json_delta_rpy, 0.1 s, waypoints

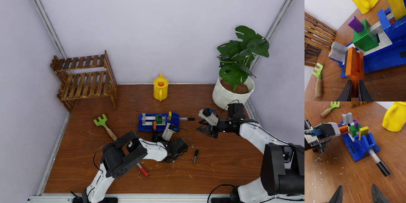R 336 -188 127, 34 76 -56, 91 -41 -1, 44. L 342 38 45, 87 35 -35, -1 -70 -71, 12. Camera -108 43 882, 63 1 -78, 0 -100 -1

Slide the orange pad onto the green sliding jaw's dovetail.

{"right": {"position": {"x": 0.6, "y": 0.0, "z": 0.3}, "rotation": {"roll": -0.1, "pitch": -0.1, "yaw": 0.2}}, "left": {"position": {"x": 6.4, "y": -1.7, "z": 0.4}, "rotation": {"roll": -0.5, "pitch": 0.2, "yaw": 0.0}, "grip": 0.00}}
